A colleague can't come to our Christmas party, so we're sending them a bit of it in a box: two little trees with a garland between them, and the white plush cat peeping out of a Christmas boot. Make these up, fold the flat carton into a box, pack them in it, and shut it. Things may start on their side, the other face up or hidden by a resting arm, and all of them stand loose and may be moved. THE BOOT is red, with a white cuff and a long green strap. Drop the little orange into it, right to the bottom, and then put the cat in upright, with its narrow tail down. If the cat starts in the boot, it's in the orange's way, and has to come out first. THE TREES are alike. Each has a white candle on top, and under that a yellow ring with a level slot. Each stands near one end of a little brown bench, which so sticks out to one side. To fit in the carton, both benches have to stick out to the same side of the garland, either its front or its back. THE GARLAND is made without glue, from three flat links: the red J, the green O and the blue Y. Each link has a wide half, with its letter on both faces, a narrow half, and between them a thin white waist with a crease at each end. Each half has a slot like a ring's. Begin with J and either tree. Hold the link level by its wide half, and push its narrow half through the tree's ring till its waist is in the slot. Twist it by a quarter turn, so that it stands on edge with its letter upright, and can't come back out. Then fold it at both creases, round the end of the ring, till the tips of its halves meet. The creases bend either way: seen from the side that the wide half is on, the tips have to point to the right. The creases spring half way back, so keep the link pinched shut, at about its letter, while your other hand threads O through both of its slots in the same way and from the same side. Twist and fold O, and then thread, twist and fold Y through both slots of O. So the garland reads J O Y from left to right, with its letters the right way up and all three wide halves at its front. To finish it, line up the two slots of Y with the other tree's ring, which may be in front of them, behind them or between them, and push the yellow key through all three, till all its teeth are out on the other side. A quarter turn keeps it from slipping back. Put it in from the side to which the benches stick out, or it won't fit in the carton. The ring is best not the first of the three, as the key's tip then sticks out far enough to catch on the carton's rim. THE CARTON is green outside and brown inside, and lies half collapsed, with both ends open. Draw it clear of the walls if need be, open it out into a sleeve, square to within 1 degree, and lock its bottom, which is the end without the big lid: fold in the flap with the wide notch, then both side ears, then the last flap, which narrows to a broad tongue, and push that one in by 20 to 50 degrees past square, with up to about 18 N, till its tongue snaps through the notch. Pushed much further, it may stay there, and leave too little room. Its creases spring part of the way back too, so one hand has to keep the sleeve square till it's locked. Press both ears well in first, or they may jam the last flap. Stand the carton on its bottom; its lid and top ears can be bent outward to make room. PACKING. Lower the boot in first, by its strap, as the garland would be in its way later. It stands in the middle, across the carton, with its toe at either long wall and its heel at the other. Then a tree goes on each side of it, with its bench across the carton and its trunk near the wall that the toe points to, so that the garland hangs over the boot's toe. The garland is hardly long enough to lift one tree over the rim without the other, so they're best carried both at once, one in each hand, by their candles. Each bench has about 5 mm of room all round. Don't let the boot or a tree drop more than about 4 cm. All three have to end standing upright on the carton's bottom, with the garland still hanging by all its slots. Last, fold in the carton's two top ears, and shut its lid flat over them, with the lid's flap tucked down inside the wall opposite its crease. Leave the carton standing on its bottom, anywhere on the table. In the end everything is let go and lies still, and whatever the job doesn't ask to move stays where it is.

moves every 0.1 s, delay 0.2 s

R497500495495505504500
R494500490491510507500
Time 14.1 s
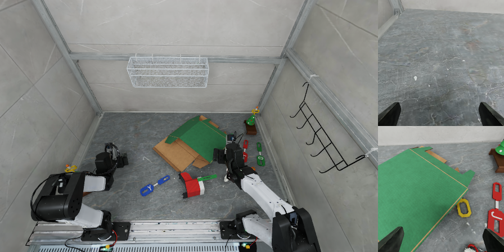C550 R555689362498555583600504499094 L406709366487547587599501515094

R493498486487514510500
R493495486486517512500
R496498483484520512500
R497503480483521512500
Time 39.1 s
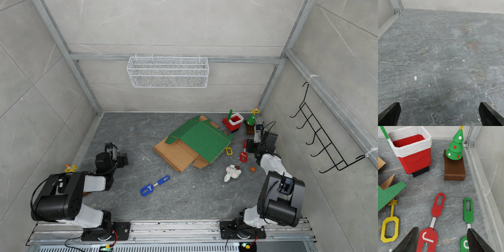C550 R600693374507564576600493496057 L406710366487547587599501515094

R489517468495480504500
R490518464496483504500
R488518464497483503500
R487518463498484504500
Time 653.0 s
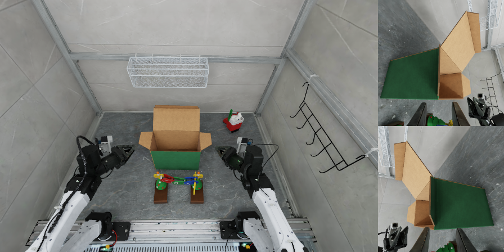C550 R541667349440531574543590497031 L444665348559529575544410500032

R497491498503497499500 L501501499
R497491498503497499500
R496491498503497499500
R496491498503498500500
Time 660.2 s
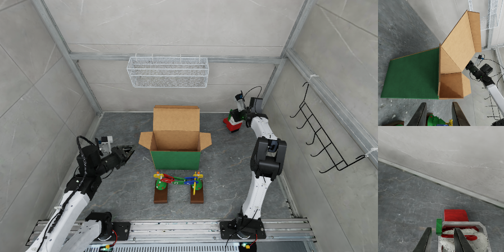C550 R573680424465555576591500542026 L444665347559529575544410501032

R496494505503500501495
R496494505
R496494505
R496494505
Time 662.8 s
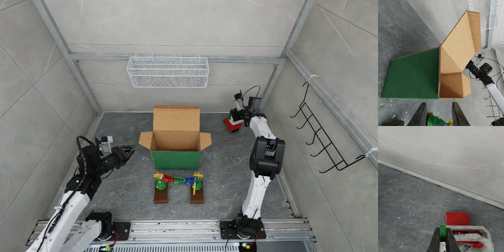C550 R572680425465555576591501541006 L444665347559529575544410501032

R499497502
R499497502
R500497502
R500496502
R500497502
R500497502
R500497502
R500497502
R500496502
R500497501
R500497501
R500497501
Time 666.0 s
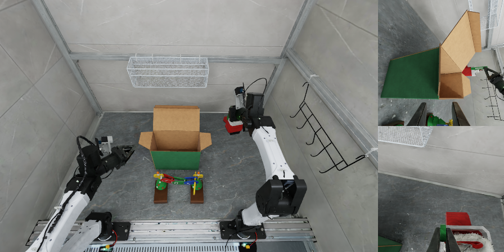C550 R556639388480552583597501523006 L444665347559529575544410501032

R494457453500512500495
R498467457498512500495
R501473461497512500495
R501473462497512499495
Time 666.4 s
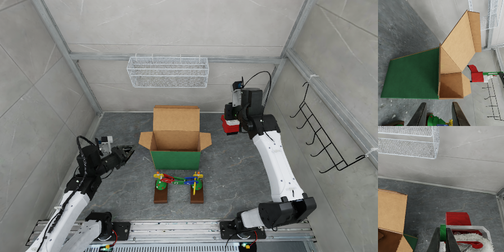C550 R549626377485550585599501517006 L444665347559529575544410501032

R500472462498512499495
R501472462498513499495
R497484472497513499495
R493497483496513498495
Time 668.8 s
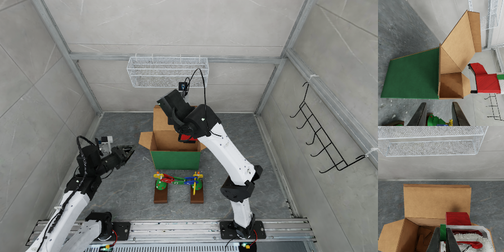C550 R498621364493553585600506504006 L444665347559529575544410501032

R503503500502504496495
R502504501502504496495
R500505502502504496495
R500505502502504496495
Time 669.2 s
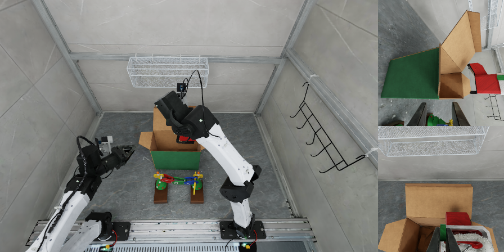C550 R496621363493552585600506504006 L444665347559529575544410501032

R503503503502504496495
R507501502502504496495
R509499502502504496495
R510498502502504496495
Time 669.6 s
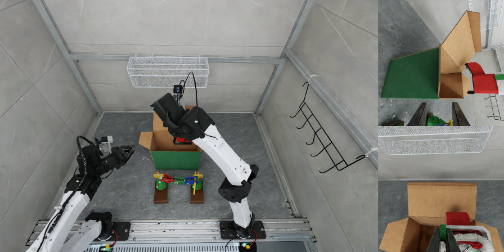C550 R494622363493553585600506505006 L444665347559529575544410501032

R510499502502504496495
R510498502502504496495
R510498501502504496495
R511498501502504496495
R511497501502504496495
R511497501502504496495
R511497501502504496495
R511497501502504496495
R511497501502504496495
R512496500502504496495
R511497500502504497495
R510499500501503497495
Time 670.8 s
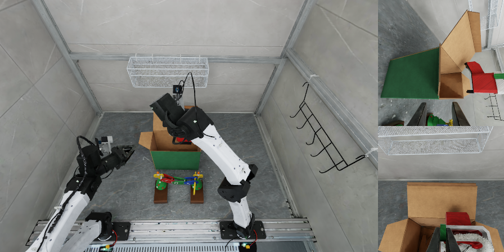C550 R494622364494552585600505504006 L444665347559529575544410501032

R509500500501503497495
R509500499501503497495
R509499499501503497495
R509497499501502497495
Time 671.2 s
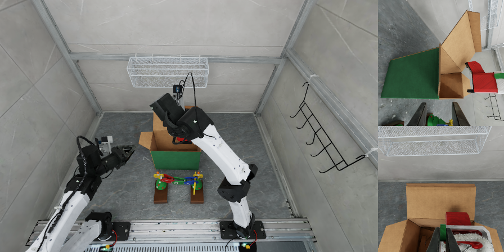C550 R494623364495552585600505503006 L444665347559529575544410501032

R509496499501502498495
R509496499501502498495
R509496499501502498495
R509496499501502498495
R509496499501502498495
R508498499
R506500498
R503503498498501498495
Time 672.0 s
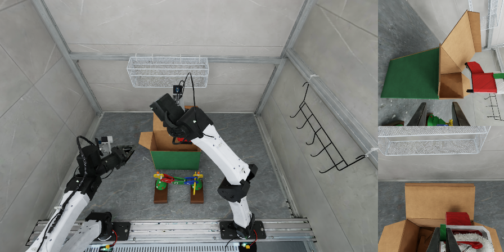C550 R495623364496552586600504502006 L444665347559529575544410501032

R502506497497500498495
R500506497497499499495
R498513497496499497495
R497516497495498497495
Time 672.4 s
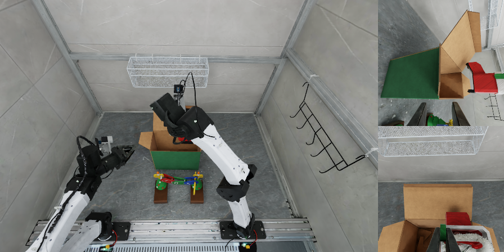C550 R495622364497552586600504501006 L444665347559529575544410501032

R497514496495498498495
R497512496495498499495
R498506496496498500495
R498505496497498500495
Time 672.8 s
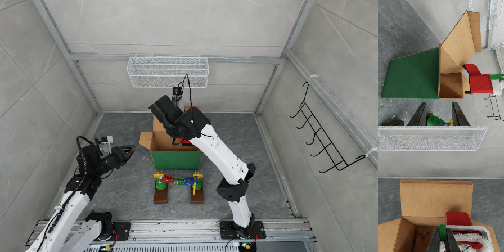C550 R495626364499554584600501501006 L444665347559529575544410501032

R497505497497498500495
R496507498497498500495
R496507497497498500495
R496506498497498500495
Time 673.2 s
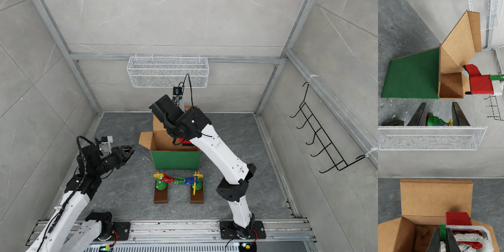C550 R495625363498554584600501501006 L444665347559529575544410501032

R496507498497498500495
R496506498497498500495
R496507498497498500495
R496507498497498500495
R496507498497498500495
R496507498497498500495
R496507498497498500495
R496507498497498500495
R496507498497498500495
R497507498497498500495
R498506499
R499504499
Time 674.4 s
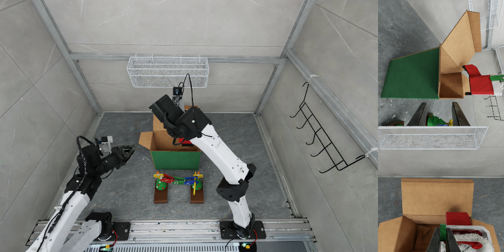C550 R495626363497556583600501503006 L444665347559529575544410501032

hold
hold
hold
hold
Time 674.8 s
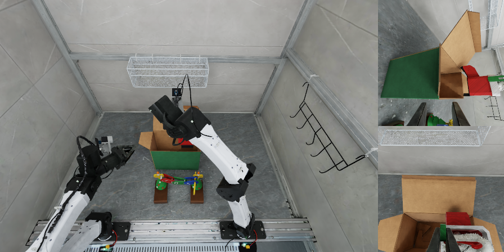C550 R494627363496557582600501503006 L444665347559529575544410501032

R501503500
R501506500
R501504500
R501495500503501504495
R502490500505501506495
R503490499505501505495
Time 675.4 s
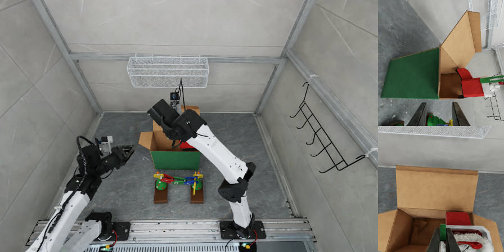C550 R494633363499560580600496504006 L444665347559529575544410501032

R502492499504500505495
R501492500504500505495
R501493500504500504495
R501494500504500504495
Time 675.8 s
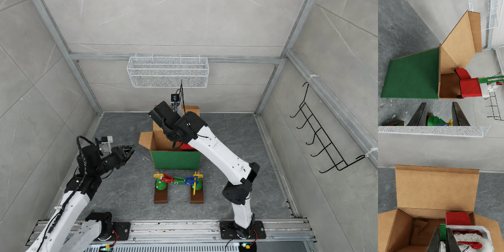C550 R494635363499559581600498503006 L444665347559529575544410501032

R501494500504500504495
R501492500504501504495
R501492501504501504495
R501493501504501504495
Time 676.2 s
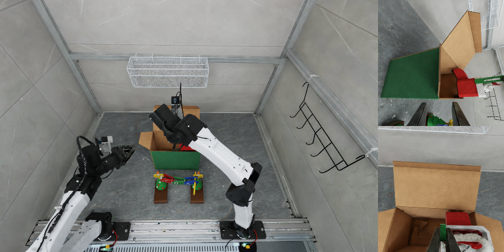C550 R494637363499559581600497503006 L444665347559529575544410501032

R501494500504500504495
R502491500504500504495
R502487500504500504495
R502485500504501504495
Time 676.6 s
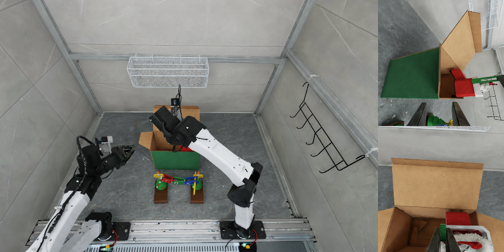C550 R494640363499559581600497503006 L444665347559529575544410501032

R502486500504501504495
R502486500503501504495
R502486500503500503495
R502486500503500503495
R502486500503500503495
R502486500503501504495
R502486500503501504495
R502486499503500503495
R502488499503500503495
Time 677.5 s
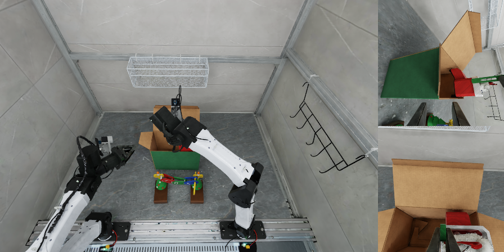C550 R494639363498559581600498503006 L444665347559529575544410501032

R502488499503500503495
R502488499503500503495
R502489500503501503495
R502489500503501503495
R502490500503500503495
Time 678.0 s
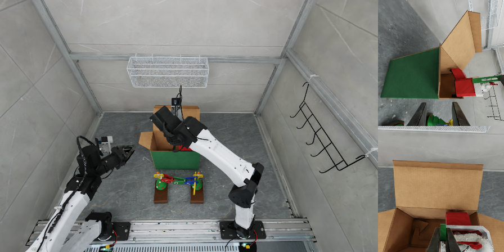C550 R494638363498558581600499503006 L444665347559529575544410501032

R502490500503500502495
R502490500503500502495
R502491499502501502495
R502492500
R502492500
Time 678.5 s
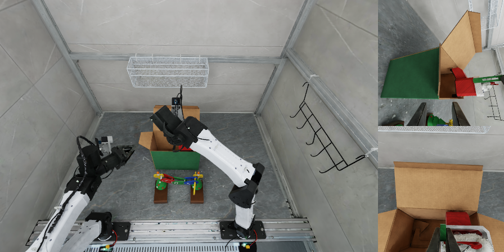C550 R494638363498558581600500503006 L444665347559529575544410501032

R502492499
R502492500
R502492500
R496500499
R490509499
R484518499
R480523500
R479522501503501502495
R478523502503501502495
R478527503503501501495
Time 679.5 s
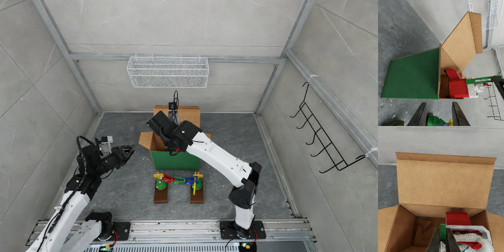C550 R489645362496559581600501504006 L444665347559529575544410501032

R478529504
R481532504
R484533504502502499495
R490534504502502499495
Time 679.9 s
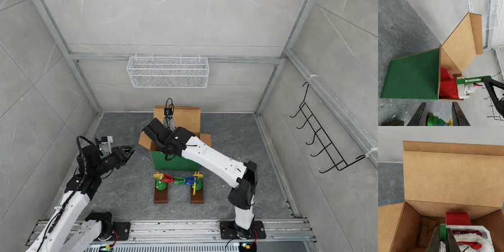C550 R483654361495559581600501505006 L444665347559529575544410501032

R493533505503502500495
R495524504503502500495
R496518504503502501495
R495511504504502502495
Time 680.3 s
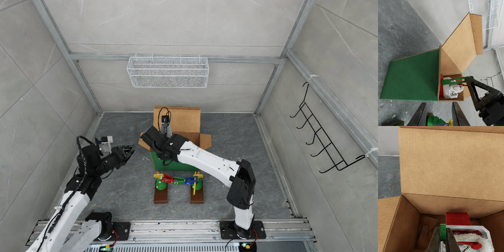C550 R482664361496560580600499505006 L444665347559529575544410501032

R496515503504502501495
R498512502503502500495
R499509502503502500495
R499507502503502501495
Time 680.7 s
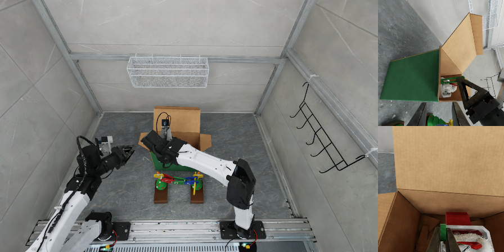C550 R481668362496559580600500505006 L444665347559529575544410501032

R499509502503502500495
R500510501503502499495
R499508502503502500495
R499509502503502500495
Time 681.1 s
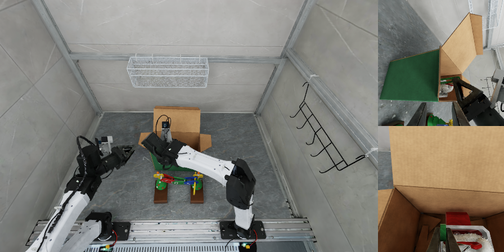C550 R481671362496559581600501505006 L444665347559529575544410501032

R500507502503502500495
R500505502503502499495
R500502501503502499495
R500501501503502499495
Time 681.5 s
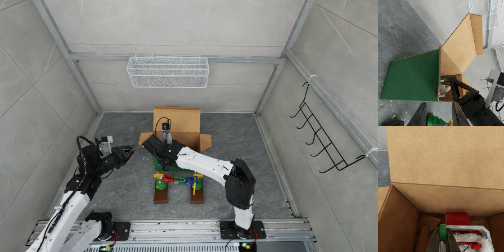C550 R481673362495559581600502505006 L444665347559529575544410501032

R501501501503502499495
R501501502503502499495
R501502502502502498495
R502502501502502498495
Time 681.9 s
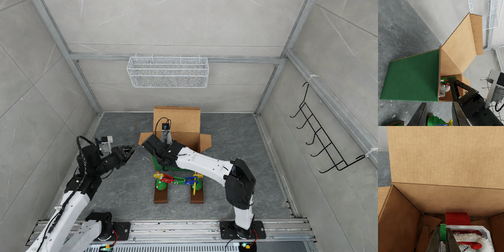C550 R481673362495558581600502505006 L444665347559529575544410501032

R502501501502502498495
R502502501502502498495
R502502501502502498495
R502501501502502498495
R502501501502502498495
R502502501502502498495
R502502501502502498495
R502501501502502498495
R502502501502502498495
R502502501502502498495
R502502501502502498495
R502502501502502498495
R502501501502502498495
R501502501
R501502501
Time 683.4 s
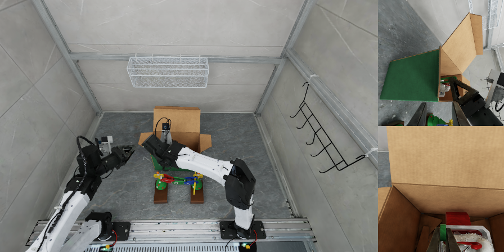C550 R481673362496558581600502504006 L444665347559529575544410501032

R500503501
R500503501
R500503501
R500505500
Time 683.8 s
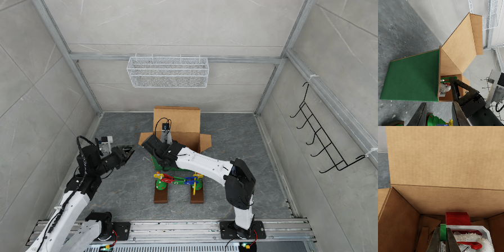C550 R481672362496557582600502503006 L444665347559529575544410501032

R500506499
R499507497
R499508497
R499507498501500499507
R500505499
R500503500
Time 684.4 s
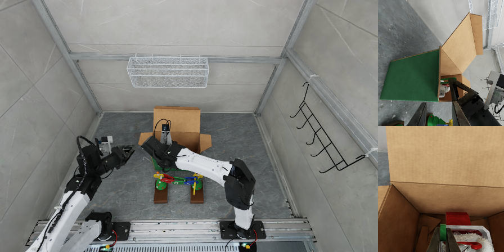C550 R481674361496557582600501504006 L444665347559529575544410501032

hold
hold
R500502500500500500509
hold
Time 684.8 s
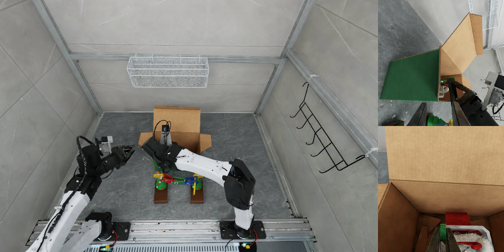C550 R481674361497557582600501503006 L444665347559529575544410501032

hold
hold
hold
R500501500500500499514
hold
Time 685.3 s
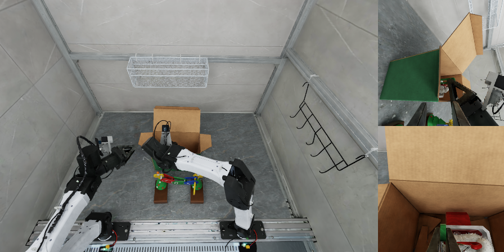C550 R481674361497557582600501503008 L444665347559529575544410501032

R500502500500500499496
R500503499499499499489
R499503499499499499495
R500504498
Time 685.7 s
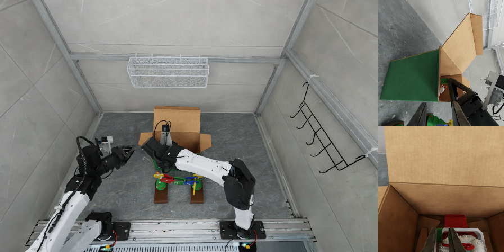C550 R481673362497555583600501502006 L444665347559529575544410501032

R500504498
R500504498
R500504498
R500504498
R500504498
R501504498
R501504499
R501504499498499499510
R501504499498499499510
R501504499498499499505
R501504499
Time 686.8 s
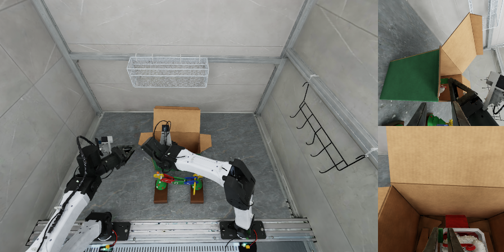C550 R481673362497555583600502503016 L444665347559529575544410501032

R501504499
R501504499
R500504499498499499508
R500503499498499499508
R500502499499499500505
hold
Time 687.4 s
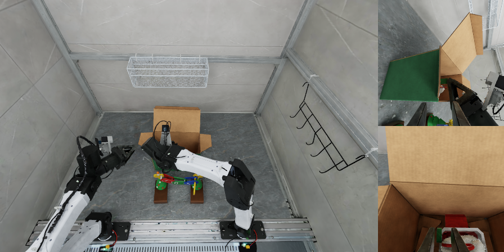C550 R481674361497556583600501503023 L444665347559529575544410501032

hold
hold
hold
hold
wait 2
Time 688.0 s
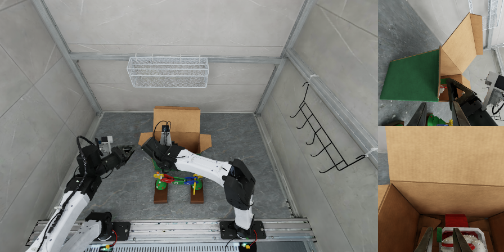C550 R481674361497556583600501503023 L444665347559529575544410501032

hold
hold
hold
hold
hold
